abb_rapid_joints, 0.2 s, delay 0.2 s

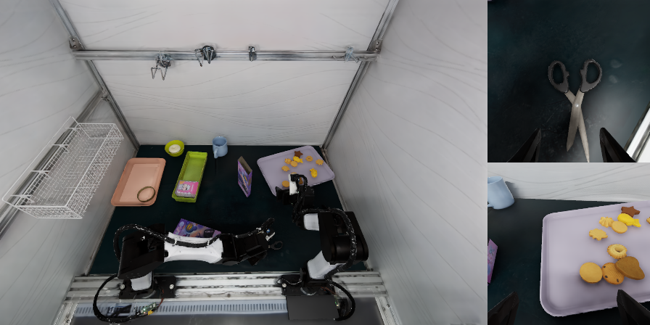R joints 0 91 25 41 -12 -1, 396 -269 92, 88 21 -42, 20 -98 -7, 94. L joints -79 105 63 -13 -15 -17, 133 -121 72, 37 -48 -80, -82 -57 -3, 58. Camera -125 -41 927, 63 -2 -78, -2 -100 1
T_ROB_R: MoveAbsJ [0.0,91.0,25.4,40.5,-11.7,-1.3], vmax, fine, tool0;
T_ROB_R: g_MoveTo 93.6;
T_ROB_L: MoveAbsJ [-79.2,105.4,63.1,-13.0,-15.3,-17.2], vmax, fine, tool0;
T_ROB_L: g_MoveTo 58.1;

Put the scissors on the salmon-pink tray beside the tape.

T_ROB_L: MoveAbsJ [-79.4,105.4,64.2,-12.1,-14.1,-17.1], vmax, fine, tool0;
T_ROB_L: g_MoveTo 58.8;
